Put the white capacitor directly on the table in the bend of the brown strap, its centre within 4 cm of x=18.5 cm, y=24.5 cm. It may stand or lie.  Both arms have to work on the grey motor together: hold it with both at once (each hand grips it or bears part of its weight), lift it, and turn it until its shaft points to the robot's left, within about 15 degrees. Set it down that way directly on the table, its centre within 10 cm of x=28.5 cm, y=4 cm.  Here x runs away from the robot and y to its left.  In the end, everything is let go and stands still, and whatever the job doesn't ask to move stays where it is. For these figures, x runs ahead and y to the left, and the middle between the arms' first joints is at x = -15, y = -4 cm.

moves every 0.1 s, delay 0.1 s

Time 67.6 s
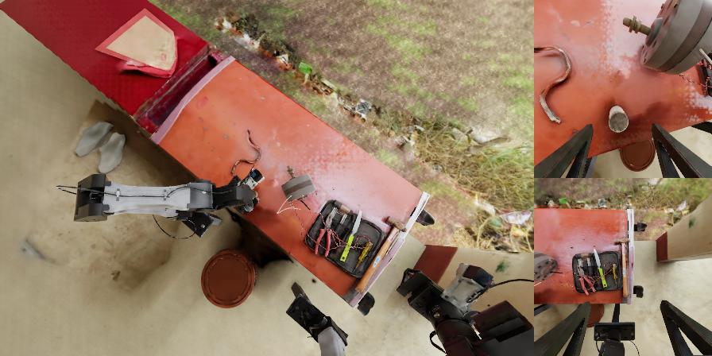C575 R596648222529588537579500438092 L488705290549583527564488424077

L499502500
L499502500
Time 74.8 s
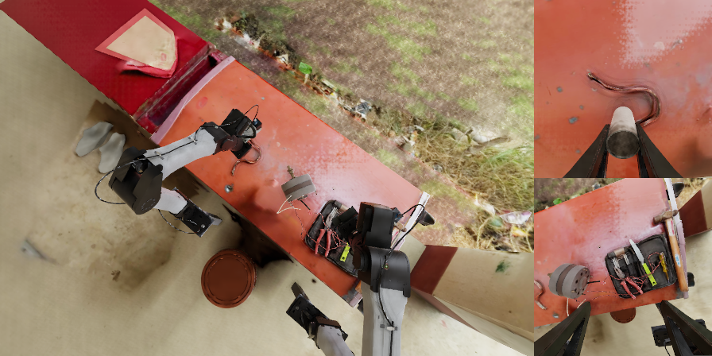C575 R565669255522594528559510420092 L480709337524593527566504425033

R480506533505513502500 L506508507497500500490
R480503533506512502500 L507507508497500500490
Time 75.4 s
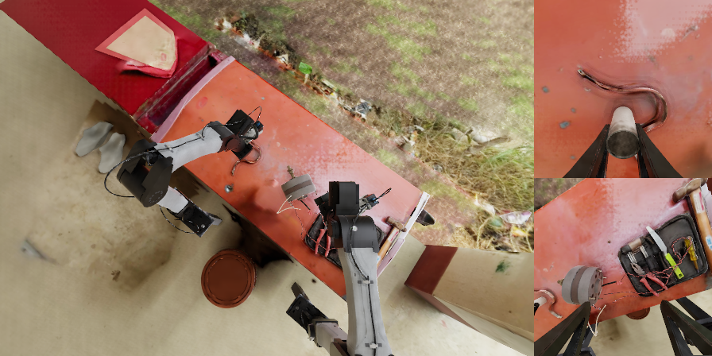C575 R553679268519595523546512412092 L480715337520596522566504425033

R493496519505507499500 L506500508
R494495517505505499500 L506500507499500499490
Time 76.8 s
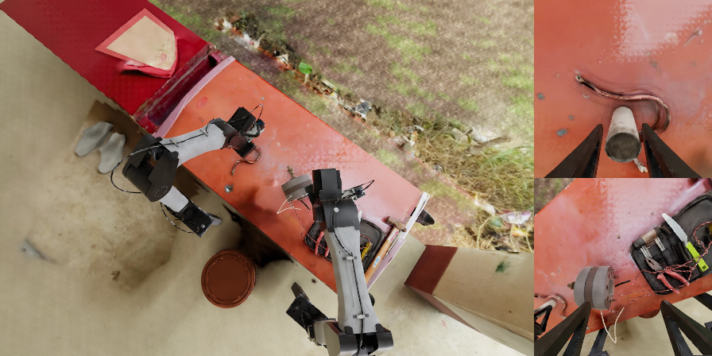C575 R546683276519595523539514409092 L481717339520596520566501425051

R500494507503501498500 L500498500
R501497504
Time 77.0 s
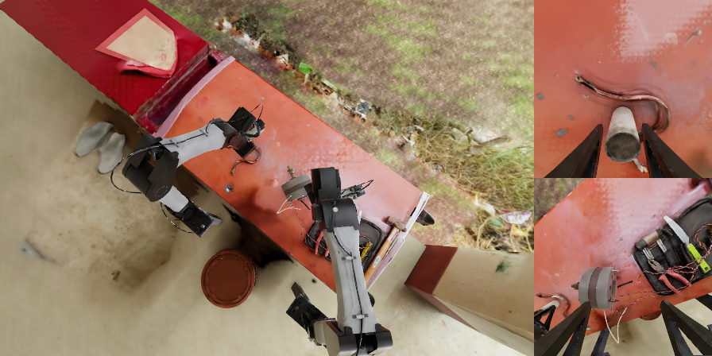C575 R546682278520595525539516409092 L481717339520596520566501425051

R501499502 L500498500
L500498500
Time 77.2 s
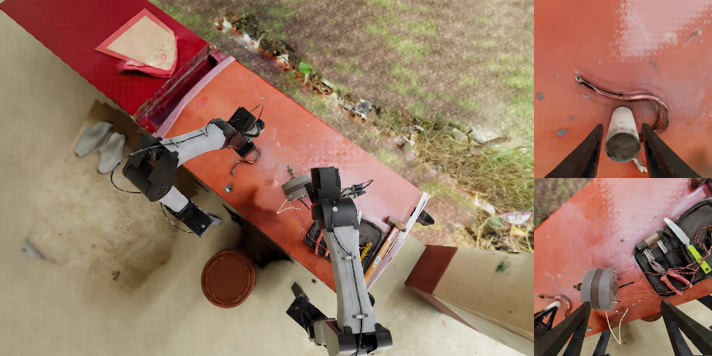C575 R546681278521594526538516409092 L481717339520596520566501425051

hold
hold
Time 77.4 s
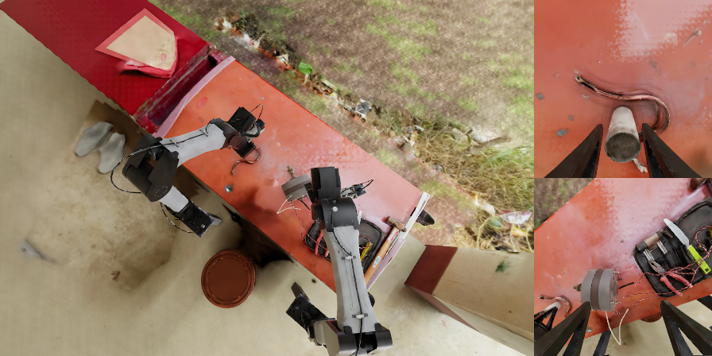C575 R546681278521594526538516409092 L481717339520596520566501425051

hold
hold
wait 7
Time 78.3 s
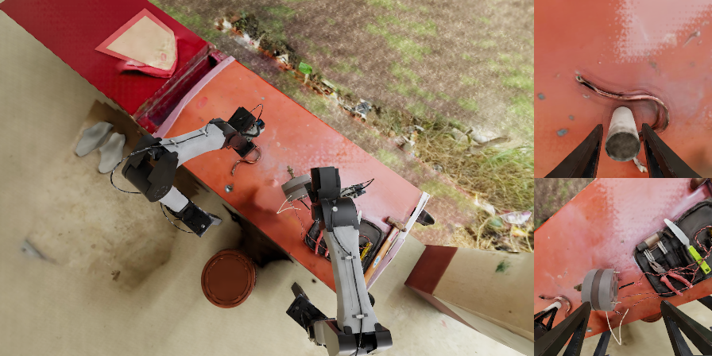C575 R546681278521594526538516409092 L481716339521596520566501425051

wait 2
R498500501 L500485500
R496501503 L501470499
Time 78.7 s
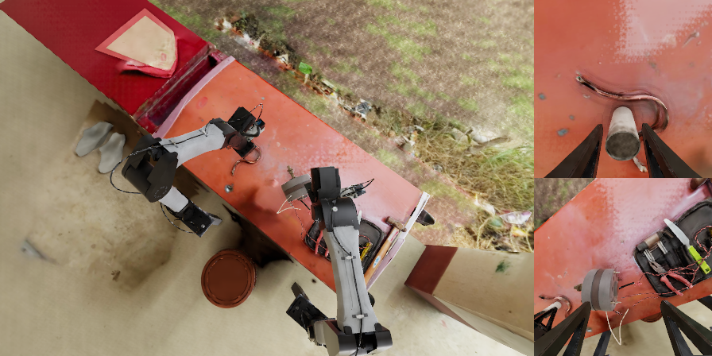C575 R546681278521594526538516409092 L481716338520596519566501425051

R496501503 L504470504
R496502503 L511470505500495493500
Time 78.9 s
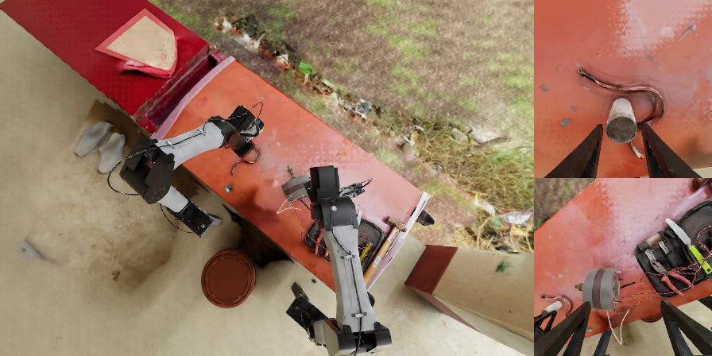C575 R546681279521594526539517409092 L480712337519597518566501425051

R495502503 L511475499493490492500
R493502505501501501500 L514478494488485489500
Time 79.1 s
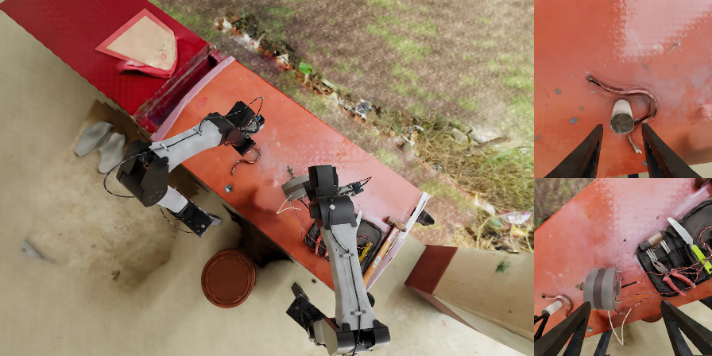C575 R545681280521594526539517409092 L481707338521596518567499426051

R492502506 L521477494487482486500
R491503507 L524482490486481485500
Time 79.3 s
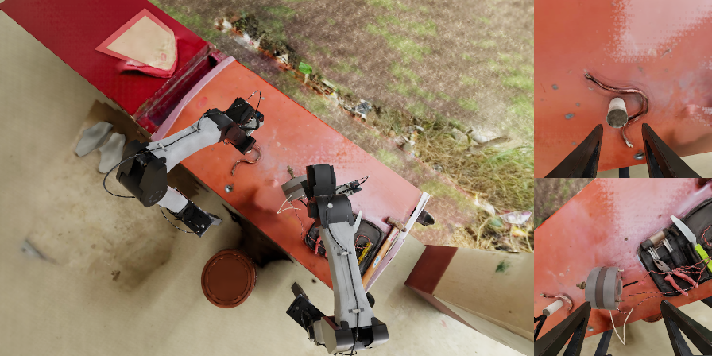C575 R544682281521594527539517410092 L483704337525596514572492431051

R490503508 L527486487485480484500
R489505508501501501500 L529491484484480485500
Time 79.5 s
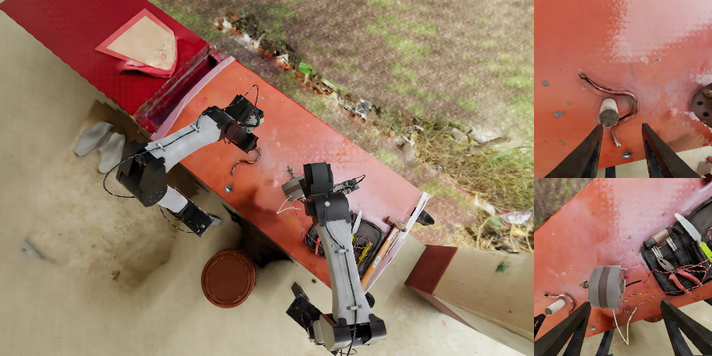C575 R542682282520594527539518410092 L486702336530595511577482439051

R489505509 L531493483484480484500
R488505510 L532496481484481485500
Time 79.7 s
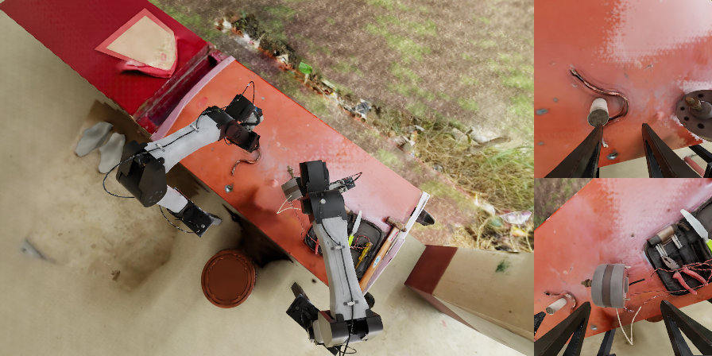C575 R540683283520594528539518410092 L488701335535593508581475446051

R487506510 L531500477482481486500
R488507509501501500500 L527505473480482487500
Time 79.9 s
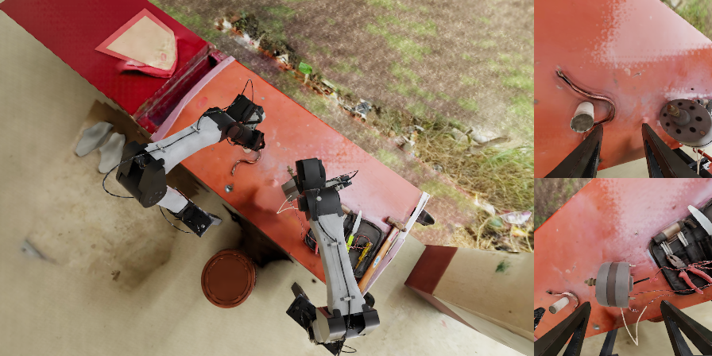C575 R537684286519594528539519410092 L494699334545589507583462458051

R490507508 L525508472479482488500
R491506509 L524508472479482488496
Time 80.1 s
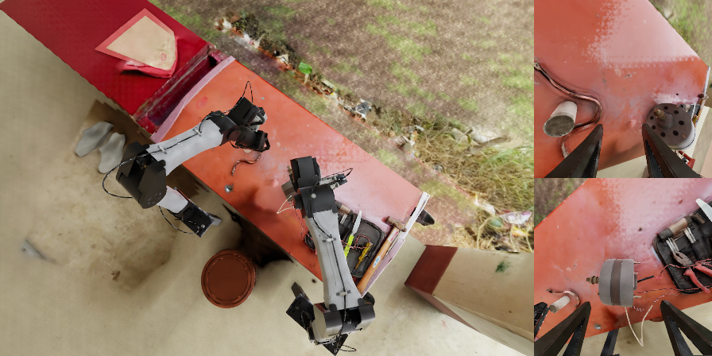C575 R535685287519594528540519410092 L498699332550587506583455466051

R492506509501502500500 L524508471479481488500
R493507507 L523509471479481488500
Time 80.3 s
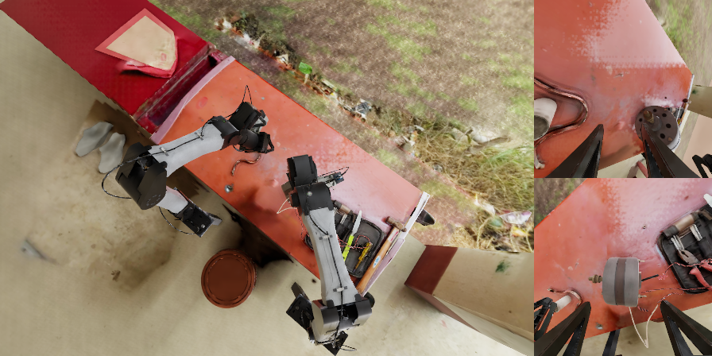C575 R533686289518594529539520410092 L503699329558582504580444479049

R494507506 L521510471478482489500
R495506506 L519511472478482490500
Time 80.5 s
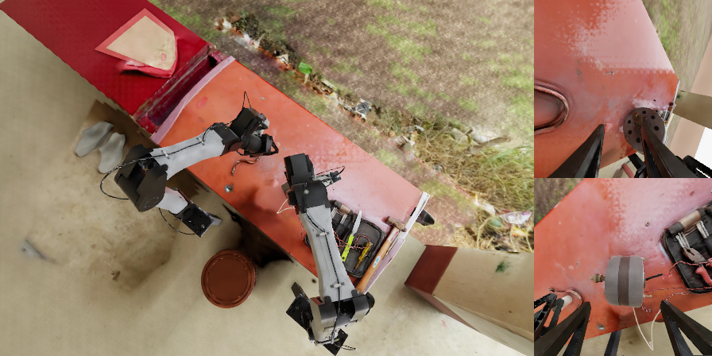C575 R531687290518594529539520410092 L508699326564576504576436491048

R497505505 L516512474479484492500
R499504504 L512511476482487495500
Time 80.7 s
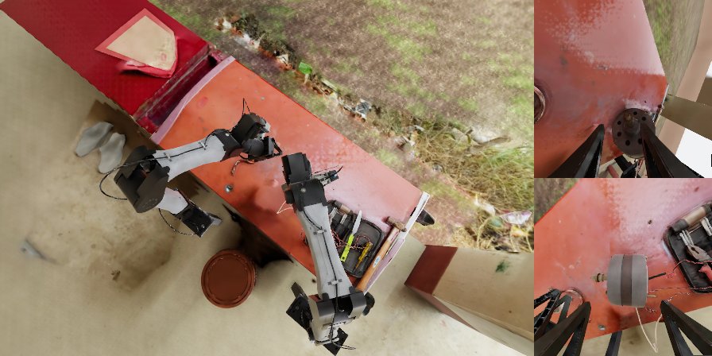C575 R530688291518594529539521410092 L511700324569573504573431499048

R500503502 L509511479485490497500
R500502502 L508510482489493498500
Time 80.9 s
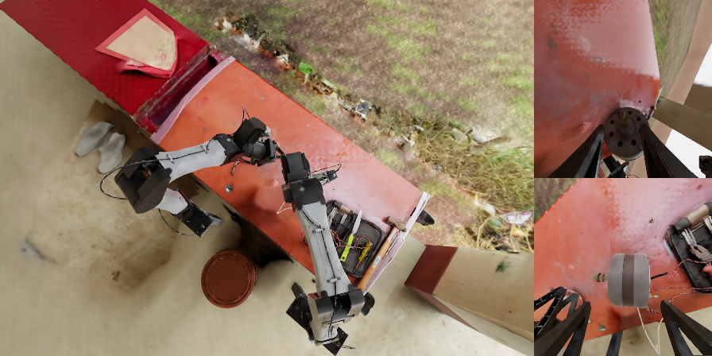C575 R530689292518594529539521410092 L514701321572569503568428512048

L506510484491495499500
R501502501 L505510486493496500500
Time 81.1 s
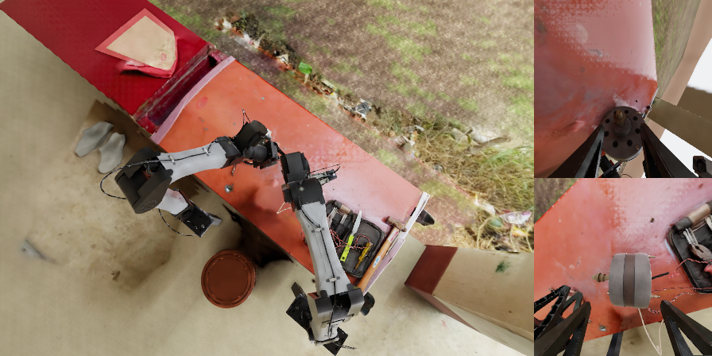C575 R529689292518594529539521410092 L515701319574567503566427517048

R501502501 L505511487494496501500
R501502501 L505512487495496501500
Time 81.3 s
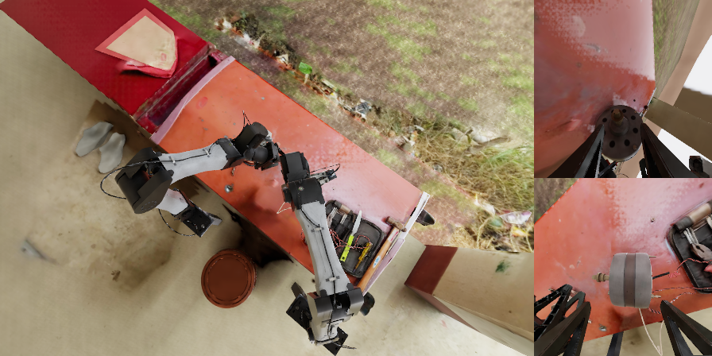C575 R529689292518594529538521410092 L516701318575566503564426520048

R500502501 L504513488495497502500
L501514490496497503500
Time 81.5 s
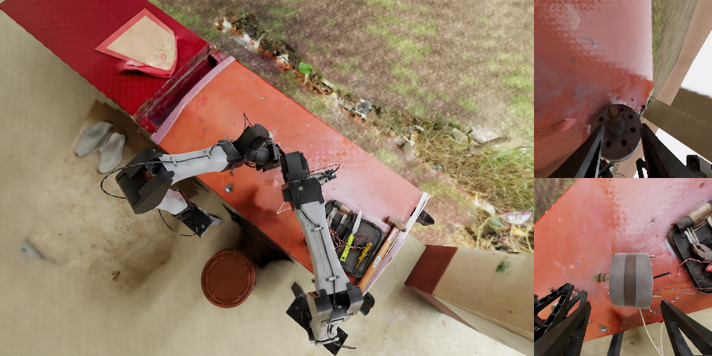C575 R529690292518594529538521410092 L518700317576565503563425522048

L499514493497498503500
L498514494498499503500
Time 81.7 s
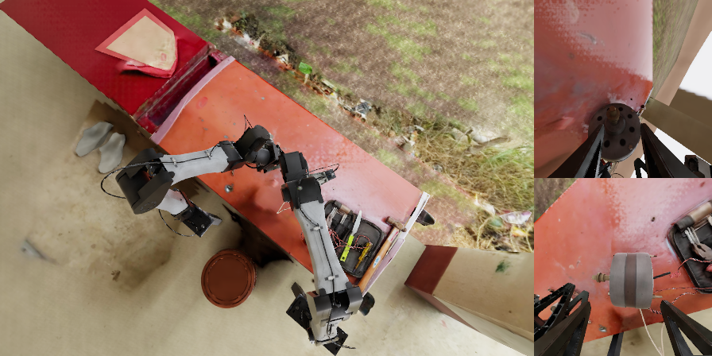C575 R529690292518594529538521410092 L518700316577564503562425523048

L498514494498499504500
L498513494498500504500
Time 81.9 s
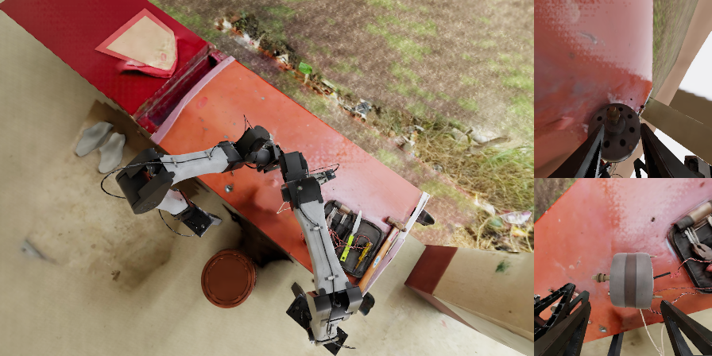C575 R529690293519594529538521410092 L518701316577564503562425524048

L498513494498500504500
L498513494498500503500
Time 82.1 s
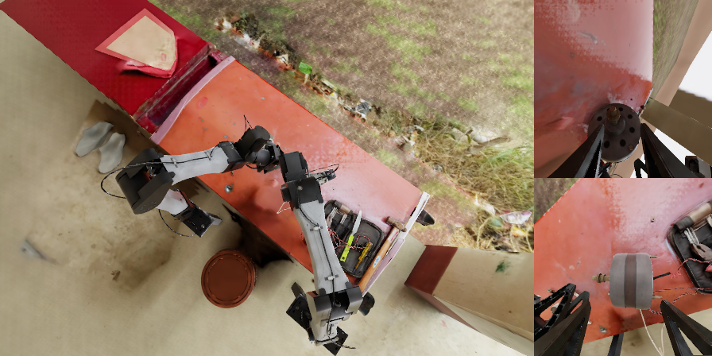C575 R529690293519594529538521410092 L518701316576564503562425524048

L498512496498500503500
L499509498
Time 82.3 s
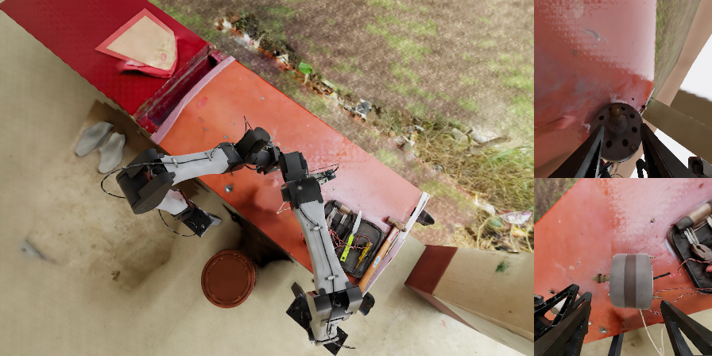C575 R529690293519594529538521410092 L518702315576565502563426525048

L500504500
hold
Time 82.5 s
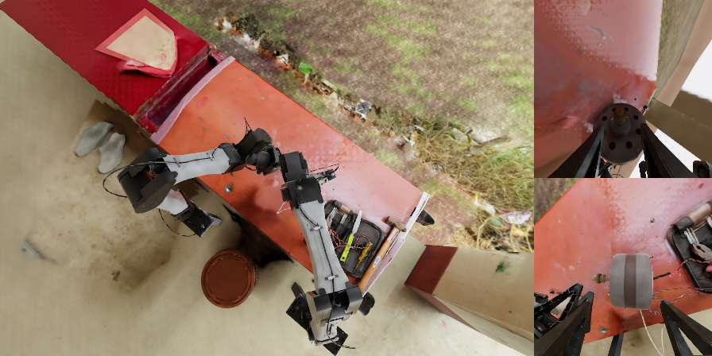C575 R529690293519594529538520410092 L518703315575566502564427525048

hold
hold
